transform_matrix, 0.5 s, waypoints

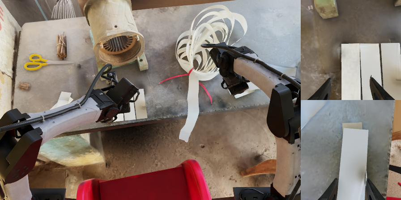R 429 -351 38, 10 -51 -85, -96 -27 5, 42. L 358 132 47, 49 4 -87, 10 -99 1, 59. Camera -1 8 866, 41 -1 -91, -1 -100 0
right matrix: 0.258 -0.961 0.100 0.429 -0.816 -0.272 -0.509 -0.351 0.516 0.050 -0.855 0.038; gripper: 0.042
left matrix: 0.868 0.100 0.486 0.358 0.090 -0.995 0.044 0.132 0.488 0.005 -0.873 0.047; gripper: 0.059

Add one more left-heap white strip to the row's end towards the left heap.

right matrix: 0.696 -0.576 0.428 0.376 -0.484 -0.817 -0.313 -0.191 0.530 0.011 -0.848 0.121; gripper: 0.035
left matrix: 0.872 -0.061 0.485 0.351 -0.052 -0.998 -0.032 0.242 0.486 0.003 -0.874 0.094; gripper: 0.060
